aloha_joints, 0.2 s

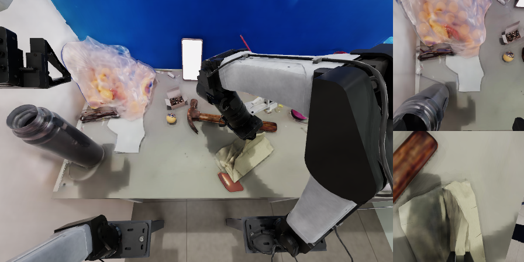R joints 29 113 80 -84 24 94, 258 -166 91, -17 -56 -81, -82 -38 43, 9. L joints 13 75 98 -85 7 12, 268 271 327, 48 -2 -88, -2 -100 1, 95. Camera 53 9 542, 44 -3 -90, -3 -100 1
[0.232, 1.316, 1.708, -1.476, 0.126, 0.209, 1.00, 0.509, 1.969, 1.390, -1.461, 0.420, 1.637, 0.09]

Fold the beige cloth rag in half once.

[0.232, 1.316, 1.708, -1.476, 0.126, 0.209, 1.00, 0.518, 2.039, 1.422, -1.459, 0.429, 1.590, 0.00]
